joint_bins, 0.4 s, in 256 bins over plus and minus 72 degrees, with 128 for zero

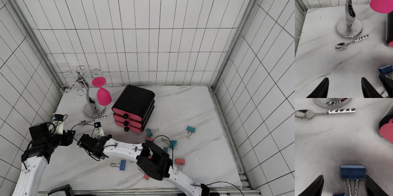R joints 68 140 116 -38 33 46, 299 192 49, 64 16 -75, 24 -97 -1, 67. L joints 18 56 38 -26 17 15, 293 346 154, 75 -8 -66, -9 -100 1, 55. Camera -115 -57 901, 65 -1 -76, -1 -100 0

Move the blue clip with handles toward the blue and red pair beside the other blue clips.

128 128 127 129 128 127 187 128 128 128 128 129 129 157
